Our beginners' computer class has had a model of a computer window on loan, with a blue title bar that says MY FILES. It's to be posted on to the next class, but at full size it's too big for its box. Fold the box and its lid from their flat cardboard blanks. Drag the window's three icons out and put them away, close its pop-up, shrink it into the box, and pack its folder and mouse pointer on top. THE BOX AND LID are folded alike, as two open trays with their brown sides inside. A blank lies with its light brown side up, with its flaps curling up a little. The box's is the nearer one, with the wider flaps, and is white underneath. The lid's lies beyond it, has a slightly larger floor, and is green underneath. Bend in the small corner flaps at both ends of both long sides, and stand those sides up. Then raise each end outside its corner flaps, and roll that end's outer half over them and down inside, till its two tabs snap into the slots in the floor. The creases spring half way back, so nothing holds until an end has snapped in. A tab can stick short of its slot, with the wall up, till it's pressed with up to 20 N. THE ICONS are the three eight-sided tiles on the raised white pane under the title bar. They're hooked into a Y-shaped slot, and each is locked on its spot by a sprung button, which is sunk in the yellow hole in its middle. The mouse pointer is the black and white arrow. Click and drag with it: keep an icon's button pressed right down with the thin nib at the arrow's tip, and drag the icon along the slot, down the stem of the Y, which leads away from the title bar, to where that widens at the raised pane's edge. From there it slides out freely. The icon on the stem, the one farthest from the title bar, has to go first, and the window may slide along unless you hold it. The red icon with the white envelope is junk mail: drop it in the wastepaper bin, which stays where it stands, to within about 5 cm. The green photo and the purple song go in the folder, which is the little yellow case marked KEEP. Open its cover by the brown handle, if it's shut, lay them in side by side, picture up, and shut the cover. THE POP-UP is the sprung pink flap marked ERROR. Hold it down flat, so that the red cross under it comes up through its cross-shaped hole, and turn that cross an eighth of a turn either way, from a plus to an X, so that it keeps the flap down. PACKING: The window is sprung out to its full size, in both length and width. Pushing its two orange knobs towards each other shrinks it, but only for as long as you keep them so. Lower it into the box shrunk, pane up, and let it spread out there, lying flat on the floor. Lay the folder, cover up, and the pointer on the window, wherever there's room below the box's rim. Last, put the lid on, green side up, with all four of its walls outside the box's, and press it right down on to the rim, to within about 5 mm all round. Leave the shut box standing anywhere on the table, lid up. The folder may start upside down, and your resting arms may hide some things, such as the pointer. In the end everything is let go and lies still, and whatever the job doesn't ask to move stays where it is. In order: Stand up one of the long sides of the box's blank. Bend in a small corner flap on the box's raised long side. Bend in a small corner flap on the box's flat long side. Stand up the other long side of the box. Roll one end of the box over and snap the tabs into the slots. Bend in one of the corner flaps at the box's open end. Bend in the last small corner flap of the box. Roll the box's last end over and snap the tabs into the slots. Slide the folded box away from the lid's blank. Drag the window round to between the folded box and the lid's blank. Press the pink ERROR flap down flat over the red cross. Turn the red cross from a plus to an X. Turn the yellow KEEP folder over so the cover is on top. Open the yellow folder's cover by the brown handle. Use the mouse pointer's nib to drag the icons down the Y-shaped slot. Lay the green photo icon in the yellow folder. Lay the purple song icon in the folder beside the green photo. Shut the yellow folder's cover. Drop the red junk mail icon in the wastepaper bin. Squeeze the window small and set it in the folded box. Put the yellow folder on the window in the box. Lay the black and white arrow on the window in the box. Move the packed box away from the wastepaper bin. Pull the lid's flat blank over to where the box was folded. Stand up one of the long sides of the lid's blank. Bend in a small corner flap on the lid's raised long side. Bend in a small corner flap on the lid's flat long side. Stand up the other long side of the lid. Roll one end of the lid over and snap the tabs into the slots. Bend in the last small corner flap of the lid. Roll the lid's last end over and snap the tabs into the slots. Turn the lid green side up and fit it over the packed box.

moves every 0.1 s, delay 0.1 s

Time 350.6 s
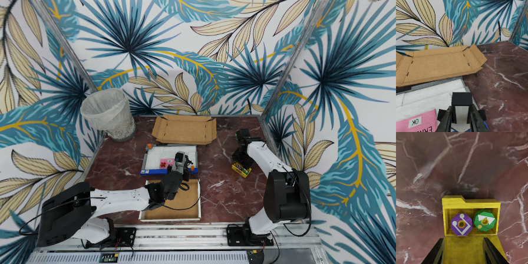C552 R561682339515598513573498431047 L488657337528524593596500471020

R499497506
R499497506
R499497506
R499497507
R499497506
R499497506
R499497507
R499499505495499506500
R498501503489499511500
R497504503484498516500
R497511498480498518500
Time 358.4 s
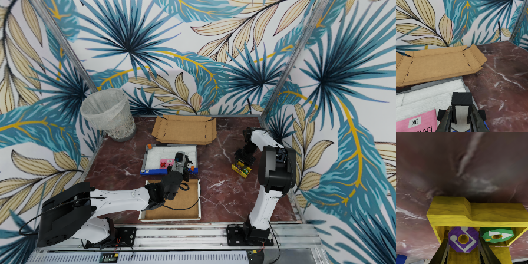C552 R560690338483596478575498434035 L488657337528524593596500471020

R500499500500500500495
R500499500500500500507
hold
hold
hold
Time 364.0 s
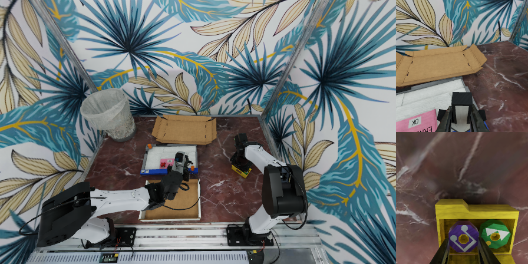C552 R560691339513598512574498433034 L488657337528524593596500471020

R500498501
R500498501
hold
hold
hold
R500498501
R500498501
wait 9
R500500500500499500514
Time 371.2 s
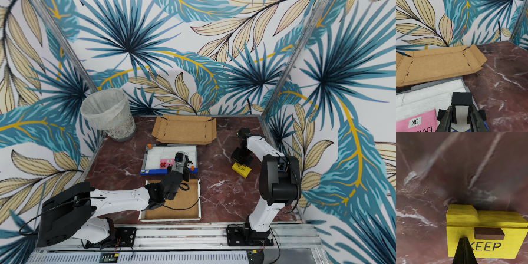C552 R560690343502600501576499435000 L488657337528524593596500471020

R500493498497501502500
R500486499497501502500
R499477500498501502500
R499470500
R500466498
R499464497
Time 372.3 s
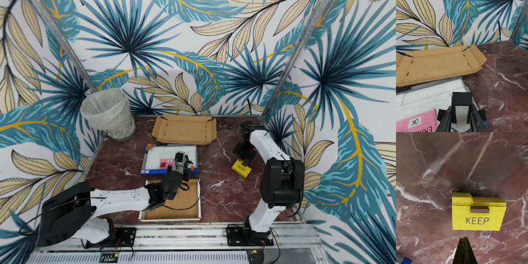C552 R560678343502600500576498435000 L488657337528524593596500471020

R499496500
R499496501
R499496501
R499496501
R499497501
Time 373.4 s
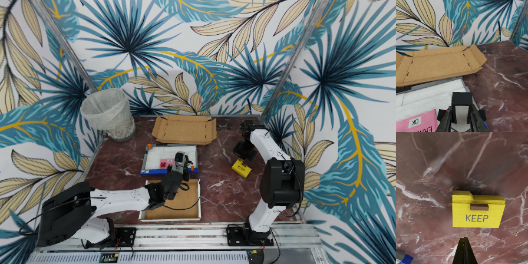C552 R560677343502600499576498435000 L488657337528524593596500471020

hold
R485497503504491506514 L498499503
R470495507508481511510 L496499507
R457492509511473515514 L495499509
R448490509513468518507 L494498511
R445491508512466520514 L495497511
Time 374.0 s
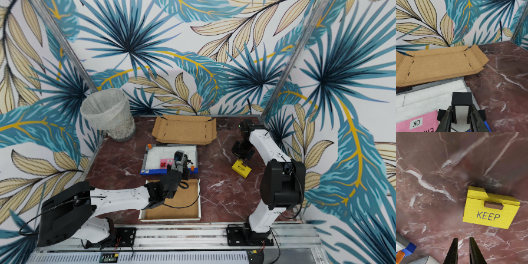C552 R554675344492600505585509448016 L486657339527525593596499472020

R445492508510465521510 L496496510
R445493507508464522515 L496495510
R444491508507464523510 L496494510
R443492510505463524515 L497494511
R443494507502463524510 L497493511
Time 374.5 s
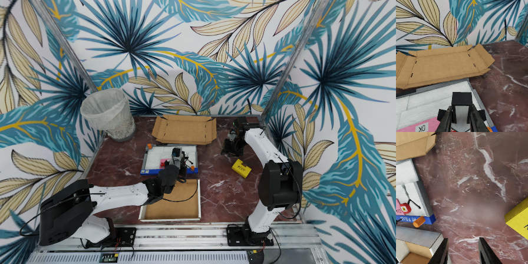C552 R537670348466594507593535487039 L483658343526526593596500473020

R444495503499464524514 L498492510502502499500
R445495500497465524509 L498493510502502499500
R460497495497475518505 L500500507502502498500
R475499491496484512500 L502508504502502498500
R487501487496492507500 L504508502
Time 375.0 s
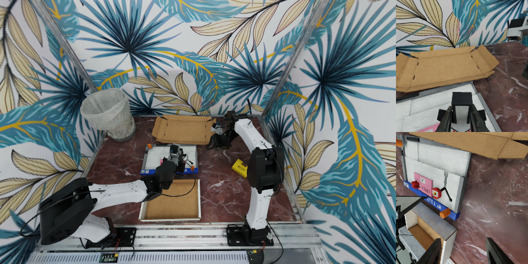C552 R520668354445583493580555522055 L481658347526525593596499473020

R491501492497495505500 L502508500
R491503495497497504500 L501502499
R492504496497498504500
R492504497497498503500
R492504497498498503500 L500502499
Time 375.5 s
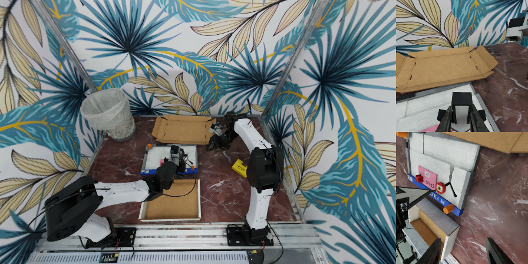C552 R520667352443582490578558524055 L482659347527525593596498472020

R492504497498498503500 L500503499
R492504498498498503500 L500502499
R492504498498498503500 L500502499
R492504498498498503500 L499503499
R492504498498498503500 L499503499
R492504497498498503500 L499503499
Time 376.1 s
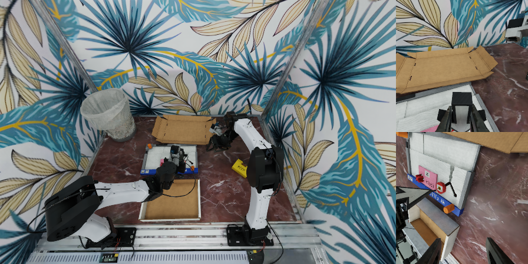C552 R519667352443581489578558525055 L482659347528524593596498472020

R493504498498498503500 L500502499
R495504498498499502500 L500502499
R497504499 L500502500
R497504499
R497504499
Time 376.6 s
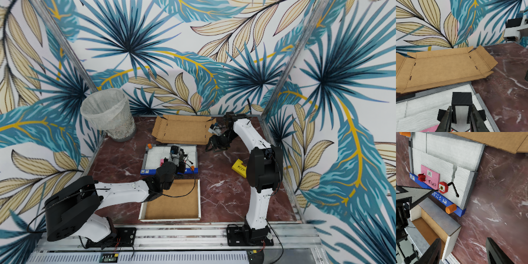C552 R518667351442580488577559525055 L482659347528524593596498472020

R497504499 L500502500
R497504499 L499502500
R497504499 L499502500
R498504499 L499502500
R498502499
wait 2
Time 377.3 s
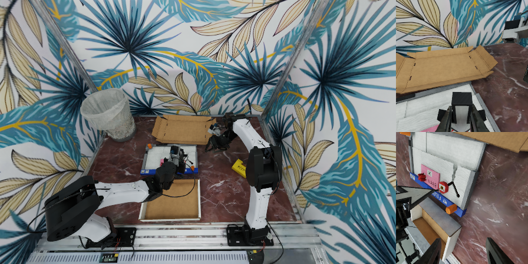C552 R518668351441580487576560525055 L482659347528524593596499471020

hold
L499505501
L498508502
L498511502
L498511502
L500510501500500500500
L500511500499500501500
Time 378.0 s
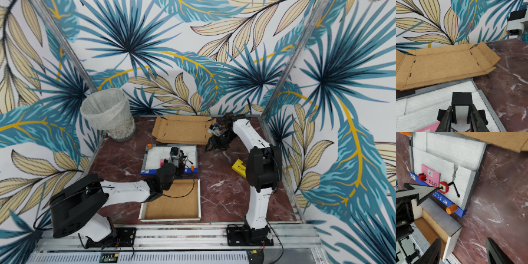C552 R518668351441580487576560525055 L481664348528525593596500471020

L499513498498500503500
L497518497496500505500
L500517500496501504500
L504515503496501504500
L507512506497500504500
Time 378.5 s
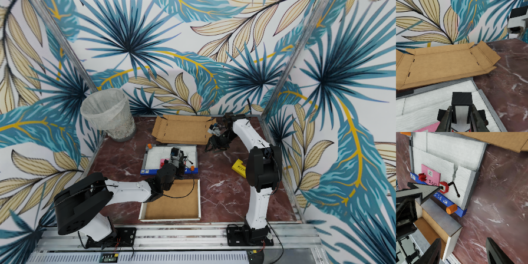C552 R518668351441580487576560525055 L481665348528525593596499471020

L509511509497500504500
L510511510496500504500
L509511510496501503500
L510510510496501503500
L510509509496501503500
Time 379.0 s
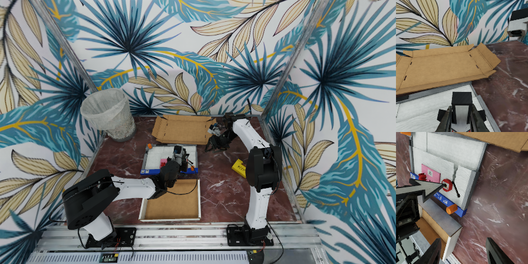C552 R518668351441580487576560525055 L484665352527524593596499472020

L511509509496501503500
L510509508497501502500
L508509506497501502500
L506509503497501502500
L504509501496501503500
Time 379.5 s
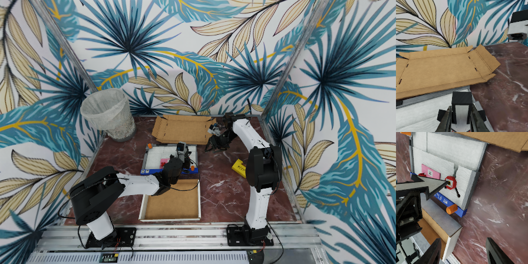C552 R518668351441580487576560525055 L487665355527523593596499472020

L502503502498501502500
L499497502499500501500
L499497502
L499498502
L499498502
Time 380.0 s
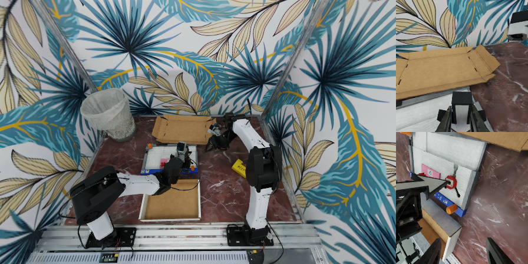C552 R518668351441580487576560525055 L487665355528524593596499472020

L500498502
L499498502
L500498502
L500498502
L499498502
L500498502
L500498502
L499498501
L499498502
L499498502
L499502500498500502500
L499506499497500503500
L498511498496500505500
L497515497495501506500
L498514502495500506500
L498513506495500505500
L499512510496500505500
L499511513496499505500
L500511513497499505500
L499510512497499505500
L499511508497499505500
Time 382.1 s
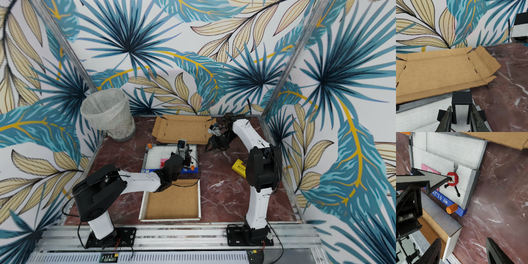C552 R518668351441580487576560524055 L488665359528524593596499471020

L499510505497499505500
L500503502498500503500
L500496501499500500500
L500497501
L500497501
L499497501
L499497501
L499497501
L499497501
L499497501
L499497501
L499497500
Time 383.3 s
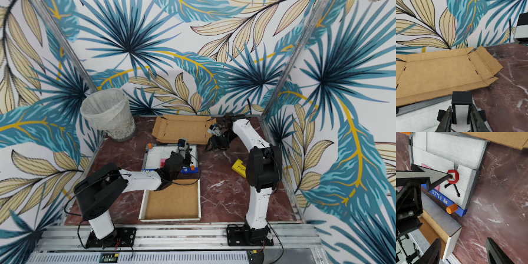C552 R518668351441580487576560524055 L488665360528524593596499471020

L500497500
L499498500
hold
hold
L499504499499500501500
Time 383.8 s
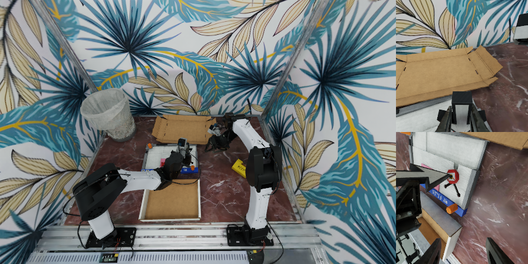C552 R518668351441580487576560524055 L488664360528525593596499471020

L498508498498500503500
L498513497497500504500
L497517496496500505500
L497515500496500504500
L496514505497500504500
L496513509497499503500
L495512512497499503500
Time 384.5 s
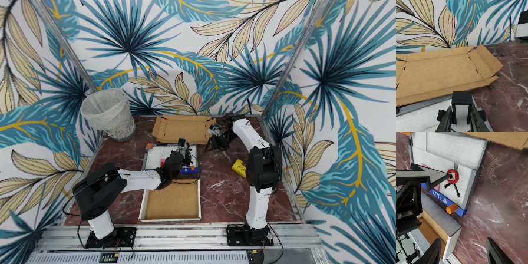C552 R518668351441580487576560524055 L488665361528526592596500471020

L496512514498499503500
L497513514498499503500
L496512515499498503500
L495512515499498503500
L496512511499498504500
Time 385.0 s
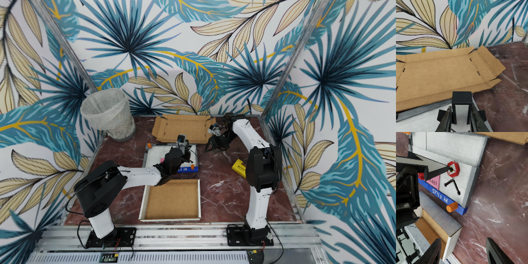C552 R518668351441580487576560524055 L487664365528526592596499471020

L497512507499499504500
L499505503501499502500
L502497500503500500500
L503490500504500499500
L503482501505500498500
L503475501505499497500
L503468501506499497500
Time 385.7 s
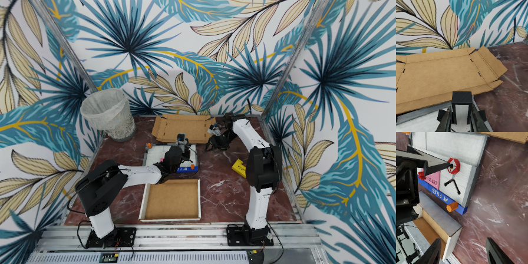C552 R518668351441580487576560524055 L487664367528527592596498472020

L502463501505500498500
L501461500504499499500
L501469500503499499500
L502480500
L500489500
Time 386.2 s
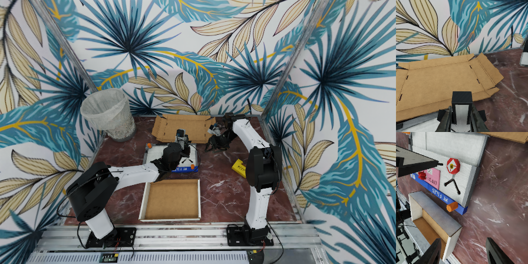C552 R518668351441580487576560524055 L487656367528525593596498472020

L500492500
L501490501503499499500
L502488501504499498500
L502488501504499498500
L502487501504499498500
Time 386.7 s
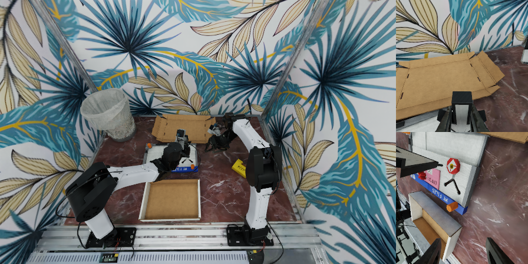C552 R518668351441580487576560524055 L486657367527527592596499472020

L501487501504499498500
L501487501504499498500
L502487501504499498500
L502487501504499498500
L502487501504499498500
R499500503 L502492500504499498500
R499500506500499500500 L502496499503498498500
R498500508 L502499499503498499500
R498500509500498500500 L503502498503498499500
R498500506 L504502498
R499499504 L505506498
R499499502 L504511498
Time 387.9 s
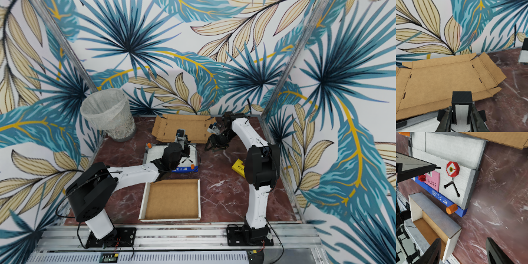C552 R517668353441580486576560524055 L486656367526526593596499474020

R499499502 L504515498
R499499502 L504516497
R499499503 L504514497
R500499503 L504510497
R500499503 L503508497
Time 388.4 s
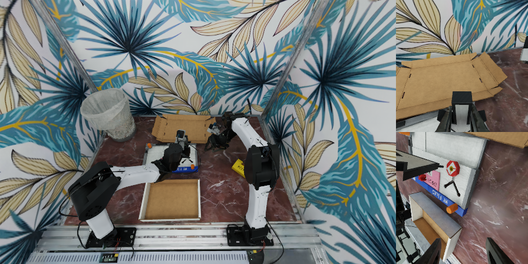C552 R517668353441580486576560524055 L486657367525525593597499474020

R500500503 L503509497
R499499503 L503509497
R499500503 L503510497
R499500503 L503510497
R500500503 L503510497
R500500503 L503510497
R499499503 L503510497
R499499503 L503509497
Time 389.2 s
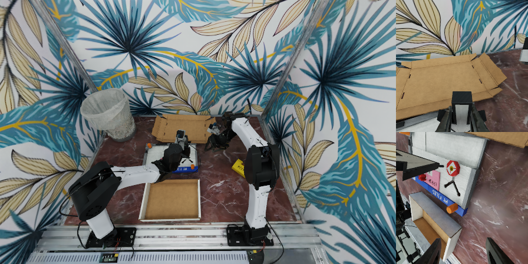C552 R517668353441580486576560524055 L486658367525524594597499474020

R500500503 L502505498
R500500503
R499500503
R499499503
R500500503
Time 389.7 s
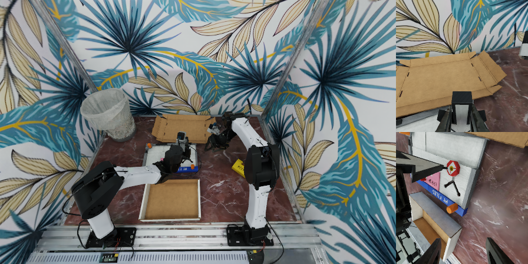C552 R517668353441580486576560524055 L487660367526524594597499474020

R500499503
R500500503
R500500503 L501505500
R499500503 L501508499
R500499503 L501512499
R500499503 L501514499
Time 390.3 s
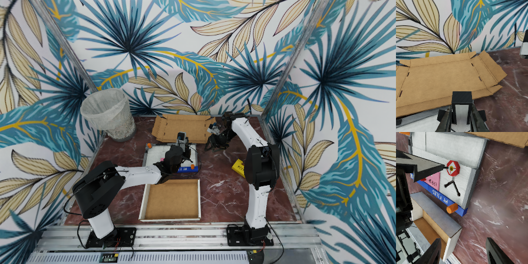C552 R517668353441580486576560524055 L487661366525524594597499474020

R500500503 L500514500499500500500
R500499503 L500513499498500501500
R500499503 L499514498497500502500
R500500503 L498519497495501504500
R500499503 L498518501496500504500
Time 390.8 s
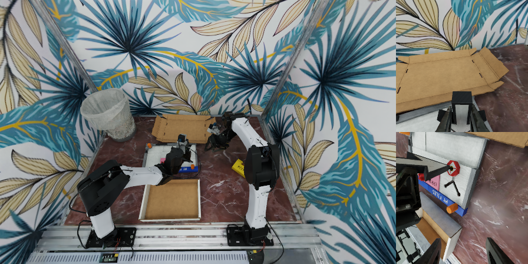C552 R517668353441580486576560524055 L487665366525525594597500474020

R499500503 L497516505496500503500
R499500503 L496513509497500503500
R499500503 L496512511497500503500
R500499503 L498512509496500503500
R500500503 L497512507496500503500
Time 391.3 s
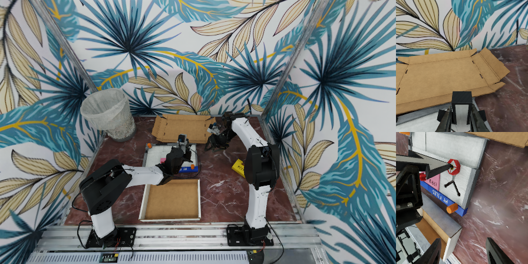C552 R517668353441580486576560524055 L487665367525524594597500474020

R500500503 L500504504497501502500
R500500502 L502497502499501500500
R500500502 L503489502500501499500
R500499502 L503482502501501497500
R500499502 L502475503502501497500
R500499502 L501469504502501497500
R500499502 L501465503500501498500
R500499502 L500463502499501499500
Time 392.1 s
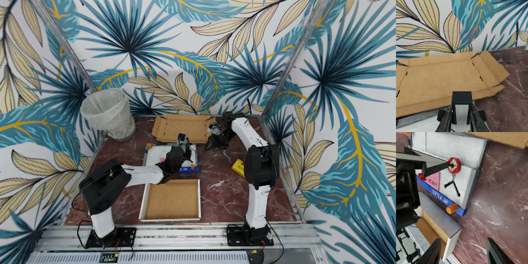C552 R517668353441580486576560525055 L487663368525523594597499475020

R500500502 L500467501
L499474501
L499483501
L500486502
L500484502
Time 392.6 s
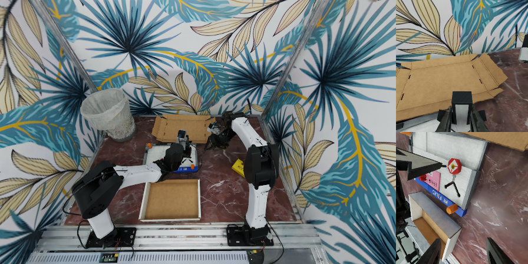C552 R517668353441580486576560526055 L487658368525525594597500475020

L501483502501501497500
L501482502501501497500
L501482502501501497500
L501482502502501497500
L501481503502501496500
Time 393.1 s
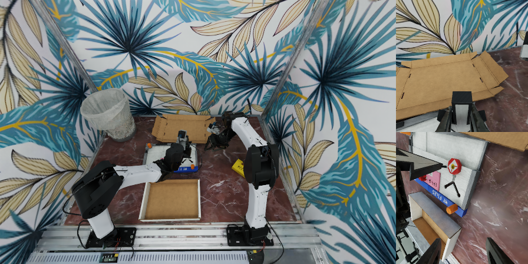C552 R517668353441580486576560526055 L487659368524526594597501475020

L501481503502501496500
L501481503502501496500
L501481503502501496500
L493474499499501498500
L486467495495502499500
L466472486487503503500
L448484479479503507500
L437504472471504512500
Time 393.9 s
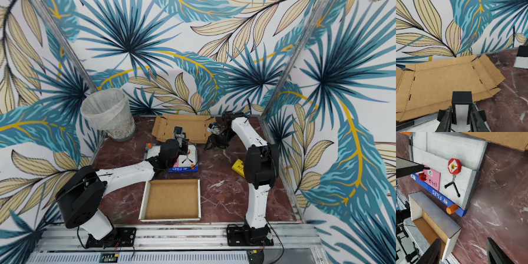C552 R517668353441580486576560526055 L481649366526529592596500472020

L434521466465505515500
L436531461461507517500
L437531458460508517500
L436527455460509516500
L436523451461509516500
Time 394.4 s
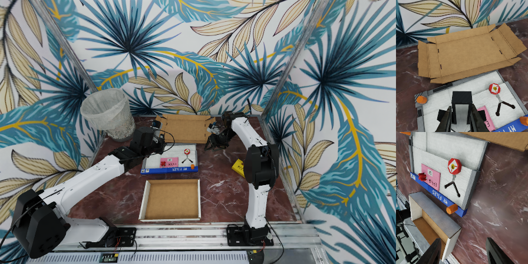C552 R517668353441580486576560526055 L454648359521562576596504471020

L437525449462509515500
L439528447463510514500
L439533447464510512500
L440535448466510511500
L442536451467510510500
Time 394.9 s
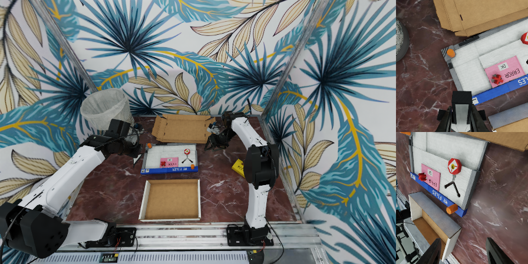C552 R517668353441580486576560526055 L426654347509588546594508466020

L444537453468510510500
L445535455469510509500
L444532456469510509500
L443530456469509509500
L441529456469509509500
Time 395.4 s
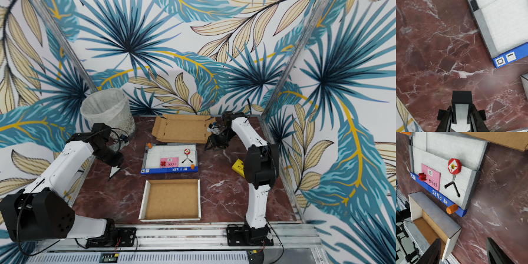C552 R517668353441580486576560526055 L401667334499599515591507460020

L448528460472508508500
L455527463475508507500
L474528472481507505500
L489531477486506502500
L498534482490504500500
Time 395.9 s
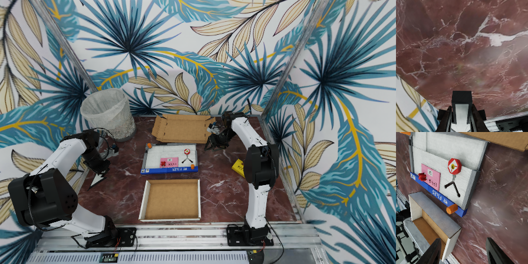C552 R517668353441580486576560526055 L383677326490599492589506454020

L500535485492502499500
L501533489493501499500
L501531489493501499500
L502526489493500499500
L502523488493500499500
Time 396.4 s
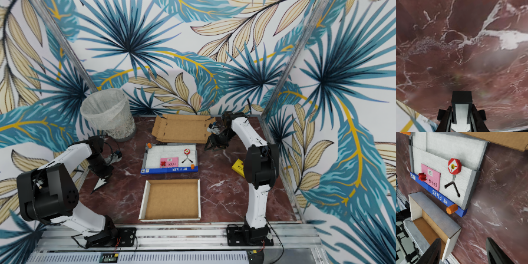C552 R517668353441580486576560526055 L382688324489599490587505452020

L502522487493500499500
L502522486493500498500
L503518485493500498500
L504512485492500498500
L504508485492500498500
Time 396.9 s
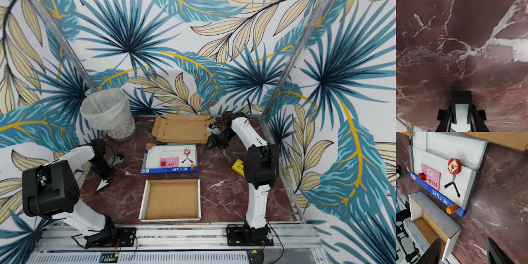C552 R517668353441580486576560526055 L382694325488599491587506451020

L504507483492500498500
L504507483492500498500
L504507483492500498500
L505507482491500498500
L505507481491500498500
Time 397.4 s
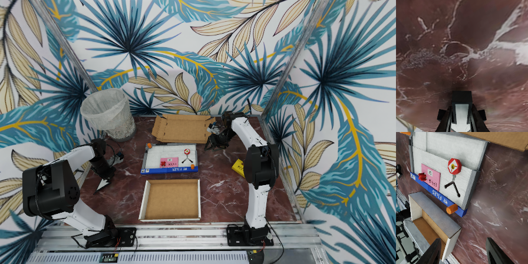C552 R517668353441580486576560526055 L382694326488599492587507451020

L505507481491500498500
L504507481491500498500
L504507481491500498500
L504507481491500498500
L504507481491500498500
L505507481491500498500
L504506482491500498500
L504504486493500498500
L503502489495500498500
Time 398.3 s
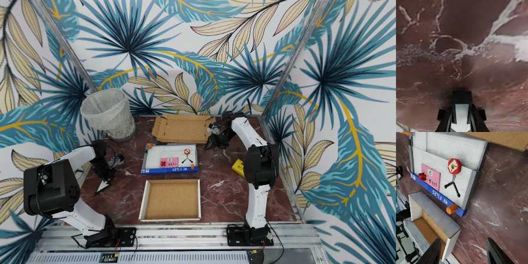C552 R517668353441580486576560526055 L382695324489599489587504451020

L503501491495500499500
L503501491495500499500
L503501491496500499500
L502501491496499499500
L502501491496500499500
L502501492496500499500
L502501492496500499500
L502501492496500499500
L502501491496500499500
L502501491496500499500
L502501492496500499500
L502502493497500499500
L502502493497500499500
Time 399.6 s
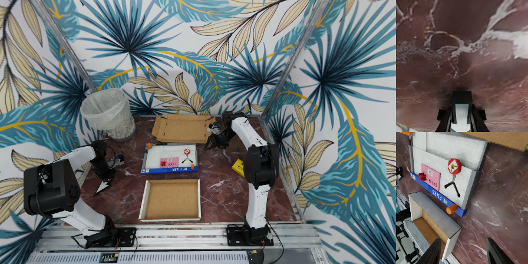C552 R517668353441580486576560526055 L382695323489599487587503451020

L502502494497500499500
L502501494497500499500
L502501495497500499500
L502501495497500499500
L502501495497500499500
L502501495
L502500495
L501500496
L501500496
L501500497
L501500497
L501500497
L501500497
L501500497
L501500497499500499514
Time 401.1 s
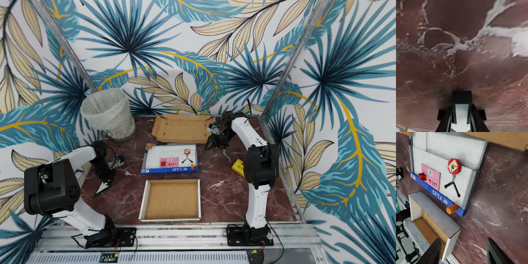C552 R517668353441580486576560526055 L382696322489598486587502451020

L501500497
L501500498499500500496
L501500499499500500492
L501500499499500500493
hold
